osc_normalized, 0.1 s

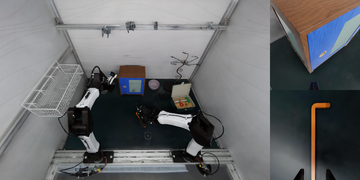R 243 -14 54, 34 20 -92, 50 -87 0, 31. L 486 217 209, 63 -53 -56, -64 -77 0, 0. Camera -130 65 883, 64 -1 -77, -1 -100 1

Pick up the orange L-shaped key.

[0.002, 0.002, -0.010, 0.000, 0.000, 0.000, 0.37, 0.000, 0.000, 0.000, 0.000, 0.000, 0.000, 1.00]
